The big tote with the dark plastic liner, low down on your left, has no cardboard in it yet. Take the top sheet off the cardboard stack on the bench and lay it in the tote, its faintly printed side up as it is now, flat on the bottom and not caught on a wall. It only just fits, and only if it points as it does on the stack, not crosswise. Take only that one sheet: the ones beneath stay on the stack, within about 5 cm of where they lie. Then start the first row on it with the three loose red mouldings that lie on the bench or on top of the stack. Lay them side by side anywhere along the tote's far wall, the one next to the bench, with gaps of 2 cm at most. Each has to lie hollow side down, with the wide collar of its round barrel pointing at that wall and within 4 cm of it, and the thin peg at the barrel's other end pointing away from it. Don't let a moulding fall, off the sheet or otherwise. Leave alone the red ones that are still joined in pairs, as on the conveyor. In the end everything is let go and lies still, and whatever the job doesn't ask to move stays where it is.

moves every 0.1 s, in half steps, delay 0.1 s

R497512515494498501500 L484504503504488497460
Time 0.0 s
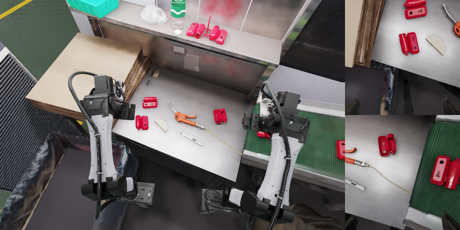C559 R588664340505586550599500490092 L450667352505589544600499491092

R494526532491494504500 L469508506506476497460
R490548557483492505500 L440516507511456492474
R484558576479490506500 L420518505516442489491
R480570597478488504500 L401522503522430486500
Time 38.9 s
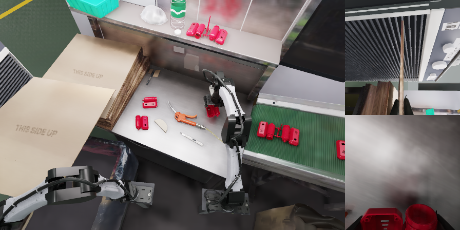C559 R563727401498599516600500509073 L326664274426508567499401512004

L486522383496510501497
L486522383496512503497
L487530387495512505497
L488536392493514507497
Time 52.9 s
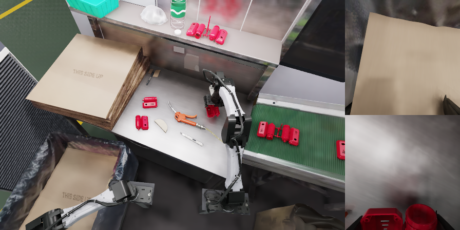C559 R563727401498599516600500509073 L324800240424562521523495597092

L516530479469496498500
L523534479475492495500
L527534481482492491500
L527530483488490490500
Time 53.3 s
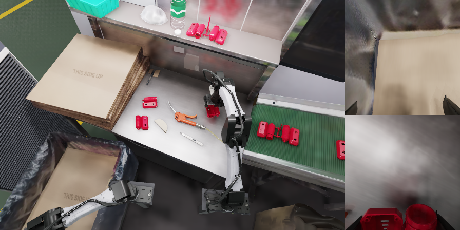C559 R563727401498599516600500509073 L323801239422561516525507597092

L526526485490490492500
L524524485492490491500
L524524485492490491500
L518518486495492493500
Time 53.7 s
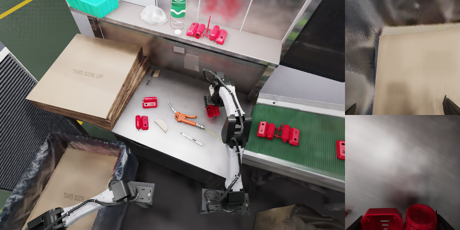C559 R563727401498599516600500509073 L325802238423563513524509597092

L512512490497494494500
L507506493
L504502497
hold
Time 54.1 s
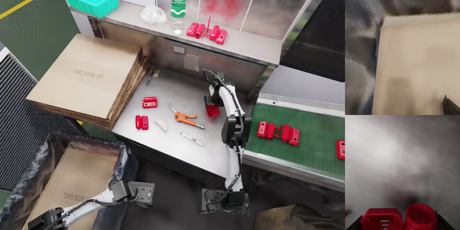C559 R563727401498599516600500509073 L326804238424565510522510597092

hold
hold
hold
R493492495500510510490 L501484504
R488484488500520520490 L501468508
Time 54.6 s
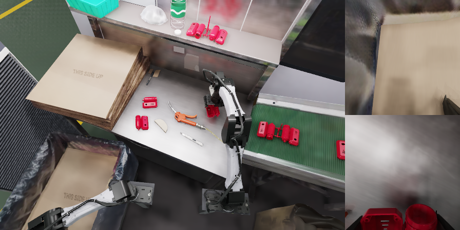C559 R563727401498599516600500508073 L327804238425565510522510597092

R474474479497536539490 L497448515
R464460472496548552490 L491430518
R462446471492558563490 L482404534498500509500
R458444469489562569490 L472382548496502511500
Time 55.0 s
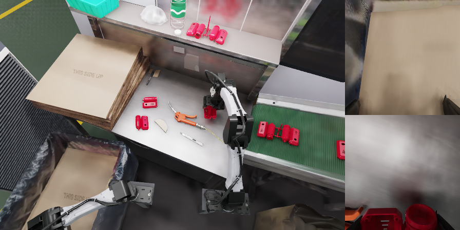C559 R558726396482597514597520489073 L333803243428569511522507597092

R451452469481562573490 L474374558494510513500
R447460465475560574490 L477376561493520516500
R447462465469558575490 L495378572491538518500
R446460463464556576490 L511378588488558521500
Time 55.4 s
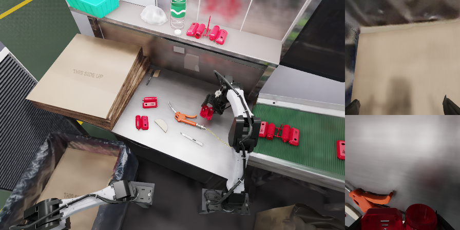C559 R552723391455588514578546457073 L334790253429568516530509595092

R449456465460554577490 L523370608487576527500
R451454467457550575490 L531368622488586533500
R451454467453546574490 L543368630489592539500
R453454466449544575490 L554372636492594542500
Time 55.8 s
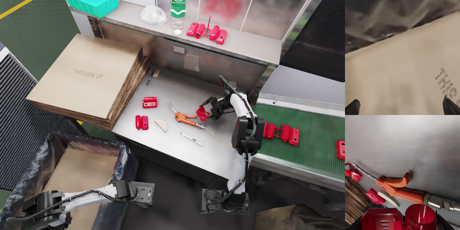C559 R546721386431571512544555429073 L343775270434565538561517578092

R455454466445540576490 L563374637495592550500
R459454465443536574490 L569376638498592553500
R466456470448528567490 L581382635503588557500
R471456475452522560490 L586382632505586560500
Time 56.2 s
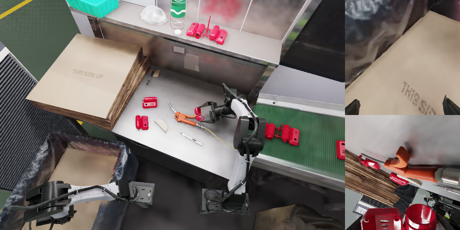C559 R539719380413549510513540409073 L356762290446556563584530545092

R481458485469514542490 L594384631509582559500
R490466492483508528490 L600386628514580561500
R497474496493506516490 L603390623519578559500
R499480496496504511490 L610394618523576559500
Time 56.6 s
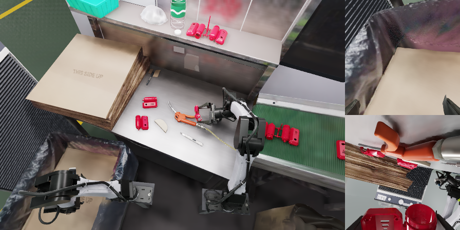C559 R537716379408537510502530405073 L373750309464543583587548512092

R501482496498502509490 L615396612527574558500
R502480498500502508490 L621398609531572555500
R502482498501502506490 L626402604534570551500
R502486498 L631406599535570546500
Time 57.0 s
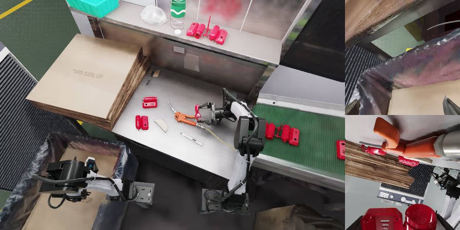C559 R537715379407535510500529404073 L392738327490528595573567487092

R500492498 L635410590536570540500
L638412584535572536500
L645416576534572530500
L646420572534572528500
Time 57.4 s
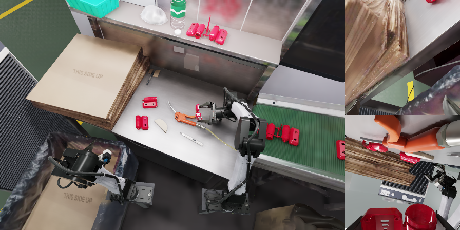C559 R537714379406534511500530404073 L415729343524517595552581472092

L650428563530572521500
L653434556525570512500
L656438550517568503500
L657442543504564491500
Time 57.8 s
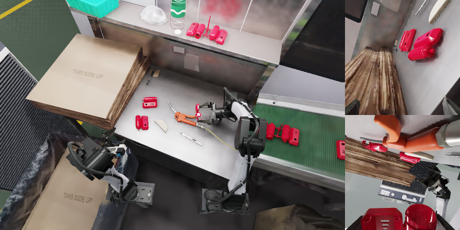C559 R537714379406534511500530404073 L440720355559511580526591468092

L658448539488560480500
L657454535475554474500
L650456541464548472500
L644456550456542472500
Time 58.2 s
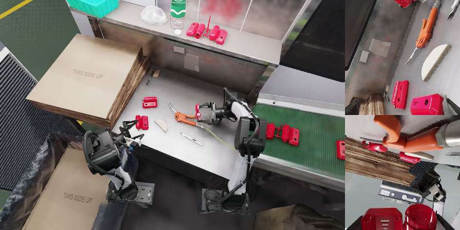C559 R537714379406534511500529404073 L469714361584509553518588456092

L643462554443536468500
L644464552437534467500
L646466552426530465500
L646468552418530465500
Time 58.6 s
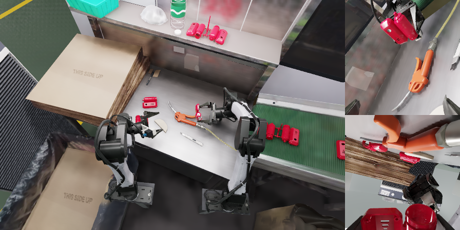C559 R537714379406534511500529404073 L495710368596507529515574434092

L633472546417526469500
L620476540417522473500
L593476531430516477500
L576476526441514481500
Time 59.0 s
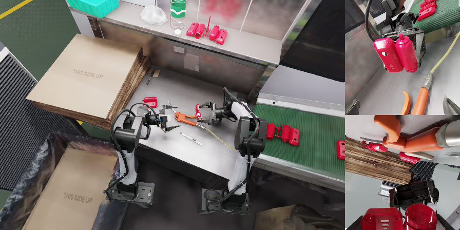C559 R537714379406534511500529404073 L516707373599500511510546412092

L545482520457506488500
L521482516472502493500
L507480513487500496500
L507480513
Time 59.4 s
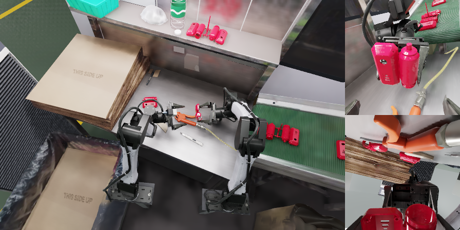C559 R537714379406534511500529404073 L521708374600498508509528404092

L506482511
L506482511
L503486507
L503492504
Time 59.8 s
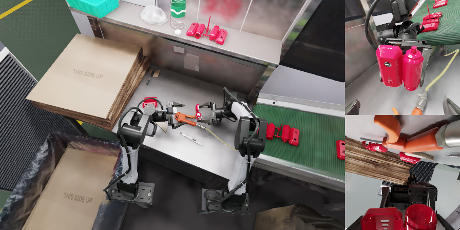C559 R537714379407534511500529404073 L522706375600497509509527404092

L502494502
L502494500
L500496500
hold
L500496500
L500496500
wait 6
L525496501
L548494505500502500500
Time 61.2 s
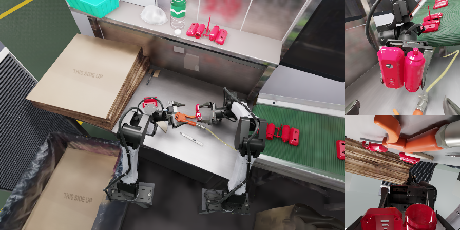C559 R537714379407534511500529404073 L523706375600497508509526404092

L573492507
L581494511
L569502511
L556510514
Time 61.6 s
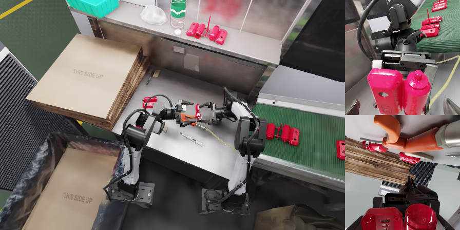C559 R537714379407534511500529404073 L536702375600496505506528404092

L527520513496494503500
L510526512496494503500
L502526510
L501526506
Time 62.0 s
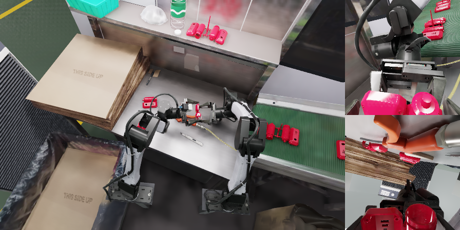C559 R537714379407534511500529404073 L540701377600496507508528404092

L501526504
L501526504
L500520502
L500510500498500500492
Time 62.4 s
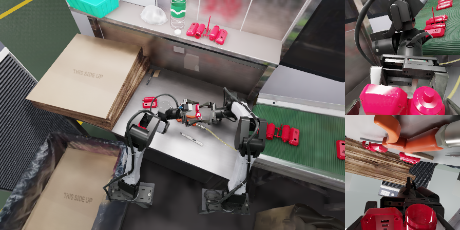C559 R537714379407534511500529404073 L540704377600498508508526404092

L500502500500500500492
hold
hold
hold
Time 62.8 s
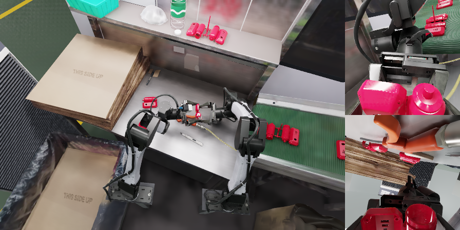C559 R537714379407534511500529404073 L540705377600498508508526404085

hold
L500500500500502500475
L500500500500502500475
L498498502500500500488
L498498502500500500488
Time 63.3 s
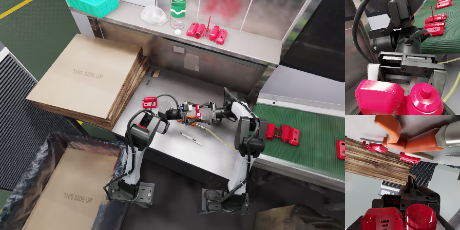C559 R537714379407534511499529404073 L540705377600498507508526404073

L498498502500500500488
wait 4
R500500500500500500520
R500500500500500500520
R498500500500498500513
L499504496
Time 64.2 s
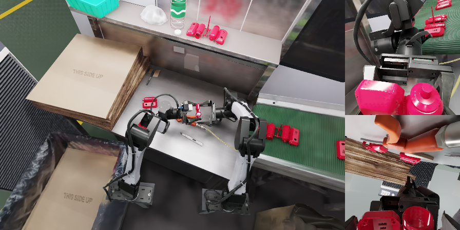C559 R537714379407534511499529404091 L540704377600497507507527404073

L499504496
R501500504 L499504496
R509496502 L497504496
R519492503 L498504498
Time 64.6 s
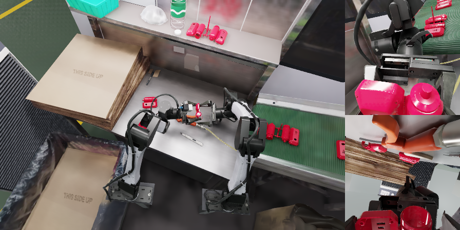C559 R537714378406534510500528404091 L540704377600497507507527404073

R537488503 L499504496
R552488506506502499500 L499504496
R570488505508502499500 L487504496
R580484501510500498500 L475506495
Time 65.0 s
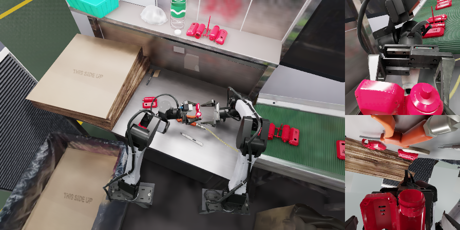C559 R544710377406533510498524403091 L540704377600497507507527404073

R567486501522496490500 L453504491495498505490
R553492502537492479500 L433500488493496507490
R545484489544484465500 L402486476492496510490
R548470477548482454500 L379466464496496509490
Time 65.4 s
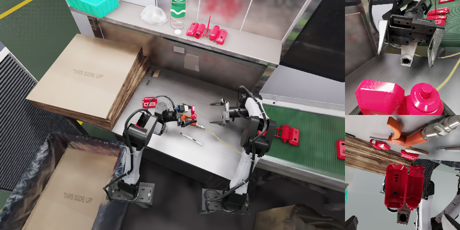C559 R553709376408538511502533406091 L530710376599505512511515402073

R557444467559478444500 L358462450493492507490
R564426459565476437500 L350466441493490505490
R560426450563472433500 L349476433488486500490
R556438442556470430500 L350478429487482496490
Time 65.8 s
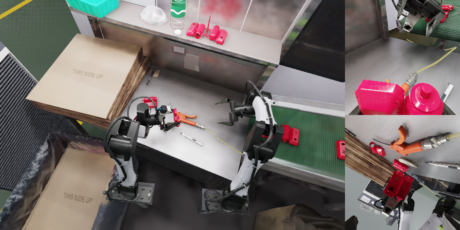C559 R562699372420557518524557421091 L504709370596513523523500403073

R554446439550468429500 L352484426480474490490
R555450435547468428500 L354486428479468484490
R557448434545468426500 L365492434473462477490
R558446432543468425500 L377496440472458473490
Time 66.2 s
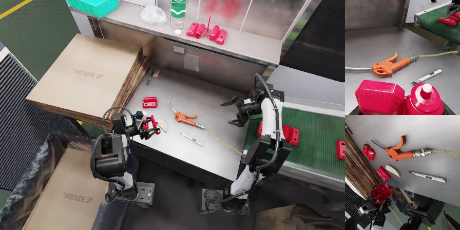C559 R569688364440576526555562445091 L476710360589514544546477415073

R558444432540470423500 L392502447467458468490
R558444430538470422500 L402504454464458462490
R560444428534472420500 L413506462464458458490
R561442427531472419500 L420506466463458456490
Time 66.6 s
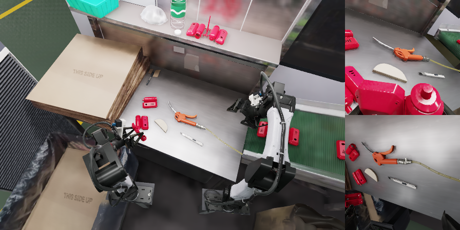C559 R576676354465586538583547469091 L457714353574513566562449441073

R562444429525476420500 L425510469458460449490
R560444432522478423500 L426514473457460447490
R554456441516484432500 L421518480462458450490
R548464450511486441500 L416520485462458450490
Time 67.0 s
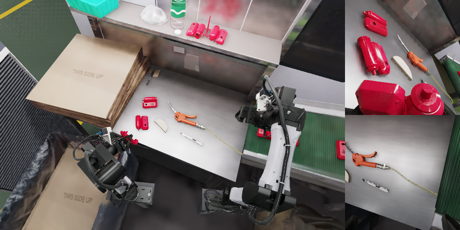C559 R583665344492586550598517486091 L444719347558515580555421474073

R535482469505492460500 L413528484457456447490
R525496483499498476500 L408534485455454447490
R517506493497500486500 L400536488455454447490
R513506493499502492500 L400542487453454444490
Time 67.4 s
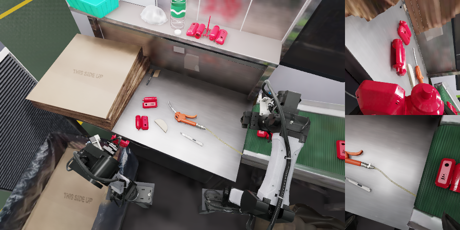C559 R586662341502585552600503491091 L430725344541522588533406508073

R509504494499502494500 L398548487453454444490
R509502494499504494500 L393552486451454444490
R507500495 L391556486451454444490
R506500497 L388562487449452445490
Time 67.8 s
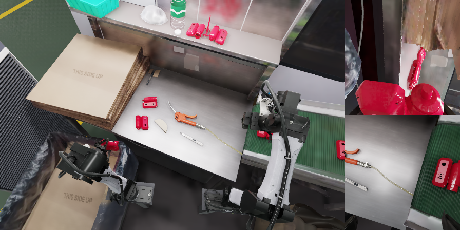C559 R587663341504586551600501491091 L415734342529536589499407538073

L388568487449450445490
L387572485447448445490
L388578487445444447490
L386582487444442450490
